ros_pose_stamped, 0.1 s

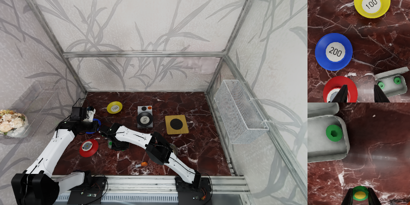R 190 124 58, -1 2 -100, 8 -100 -2, 23. L 295 300 164, 49 -1 -87, -2 -100 0, 37. Camera -107 -85 905, 63 1 -78, 1 -100 -1
right_pose: {position: {x: 0.1900, y: 0.1240, z: 0.0576}, orientation: {x: -0.999, y: -0.042, z: 0.005, w: 0.010}}
right_gripper: {position: 0.0229}
left_pose: {position: {x: 0.2953, y: 0.3002, z: 0.1639}, orientation: {x: 0.967, y: -0.010, z: 0.253, w: 0.003}}
left_gripper: {position: 0.0367}

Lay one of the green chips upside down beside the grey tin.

right_pose: {position: {x: 0.1856, y: 0.1195, z: 0.0513}, orientation: {x: -0.999, y: -0.052, z: 0.006, w: -0.007}}
right_gripper: {position: 0.0183}
left_pose: {position: {x: 0.2975, y: 0.3009, z: 0.1635}, orientation: {x: 0.968, y: -0.004, z: 0.250, w: 0.003}}
left_gripper: {position: 0.0379}
